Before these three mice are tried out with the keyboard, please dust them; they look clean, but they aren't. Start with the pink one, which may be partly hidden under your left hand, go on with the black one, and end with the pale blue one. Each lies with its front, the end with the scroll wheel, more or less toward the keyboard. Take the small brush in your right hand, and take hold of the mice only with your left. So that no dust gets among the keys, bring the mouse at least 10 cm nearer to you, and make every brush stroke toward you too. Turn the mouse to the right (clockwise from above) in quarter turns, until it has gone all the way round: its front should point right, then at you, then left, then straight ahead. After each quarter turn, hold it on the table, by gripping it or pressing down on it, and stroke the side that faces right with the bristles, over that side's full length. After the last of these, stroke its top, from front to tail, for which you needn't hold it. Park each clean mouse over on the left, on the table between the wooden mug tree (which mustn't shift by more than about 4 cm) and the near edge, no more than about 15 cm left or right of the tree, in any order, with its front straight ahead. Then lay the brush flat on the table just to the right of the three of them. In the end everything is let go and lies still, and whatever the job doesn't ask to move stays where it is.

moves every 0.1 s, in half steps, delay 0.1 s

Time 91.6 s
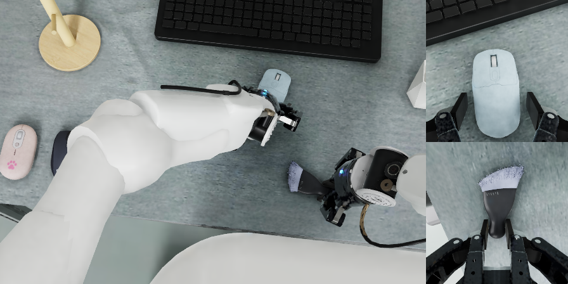C573 R551745301481598509538499592027e608654269 L528744346525584549410501544064e473656295

L498500500500500500460e494508499
L496504498498498500460
L496502500500500502460
L498502500500500502460
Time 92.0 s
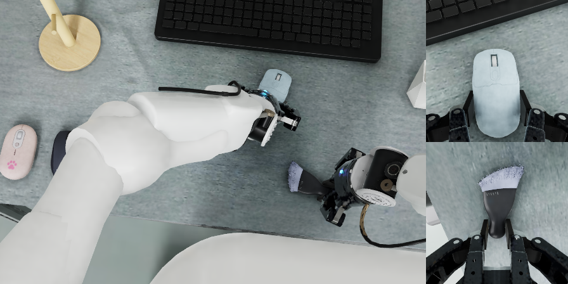C573 R551745301481598509538499592027e608654269 L528744346525584549410501545056e472656295

L494496497
L491490491500502500490
L464484466500522500490
L437480445502538500490
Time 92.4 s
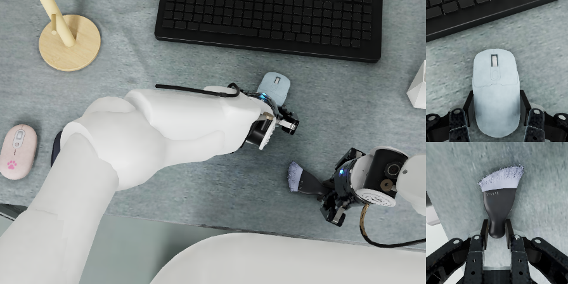C573 R551745301481598509538499592027e608654269 L527743343527584547412501548056e468654296

R500496500 L402484425502556500490e359460537
R500492500 L392490406500570500490e357460521
R496486502 L381498399498568500490
R491484505 L386494403502570500490
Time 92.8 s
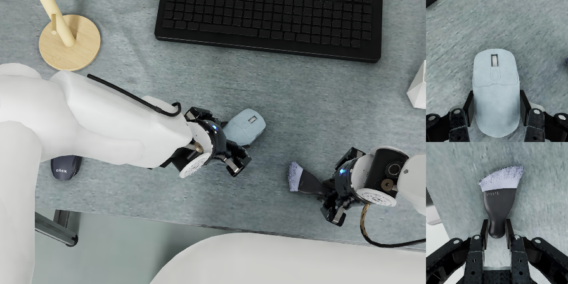C573 R551744301481598508538499592027e608654269 L509741324545584531442501582056e445646303

R471488513500500498490 L408494420502572500490
R454494518 L430496436502572500490
R440498523498498498490 L464500470502568500490e490482501
R436500524 L487508491502566502490e510498503
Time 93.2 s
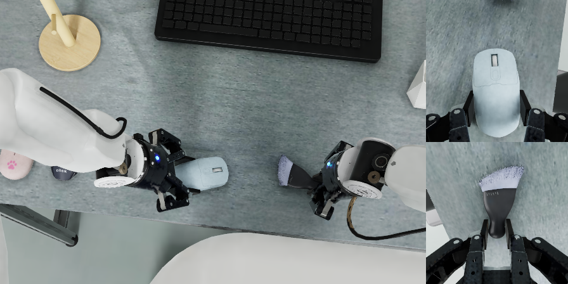C573 R544742304483598507539500592027e602655273 L491742305554584498499502600056e434638303

R431500526500498498490 L501506508504540500490
R432500524500498496490 L505506505502520498490
R436506524 L504506502502510498490
R440510523500498498490 L504506502
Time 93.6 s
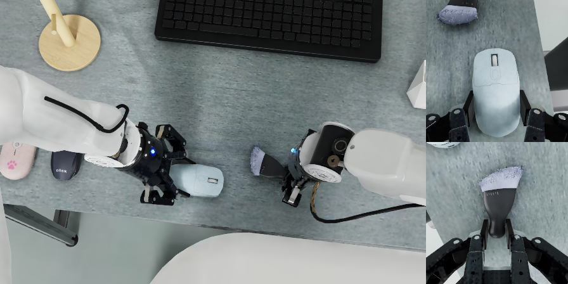C573 R531742309485599507538499592027e591657279 L490743306553584489519501598056e436638304

R461510513 L506504499
R476508505e476516499 L504506502
R492506501e491512495 L504504502
R496504497 L502504500
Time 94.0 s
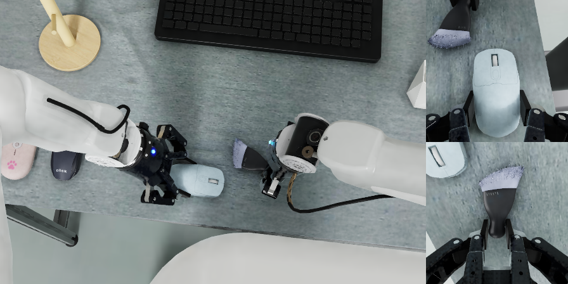C573 R526743312486599507538499593027e585659281 L491744306554584489519501598055e436639304

L502504500
L502504500
L502504500
L500504500
L500504500
L502504500
L502504500
L500504500
L500504500
L500504500
L500504500
R487500493 L500504500
R474502487 L500504500
R466500484 L500504500
